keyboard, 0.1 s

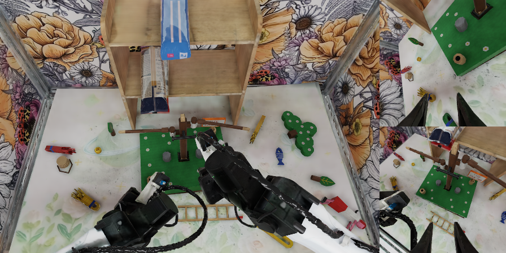R 47 628 273, -37 69 62, 86 0 52, 30. L -142 779 259, -18 66 73, 76 57 -33, 40. Camera 926, 1 85 53, 100 -1 0

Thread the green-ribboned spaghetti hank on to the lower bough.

R> x1 L> a4 f4 s6 k2 q2 l3 x1
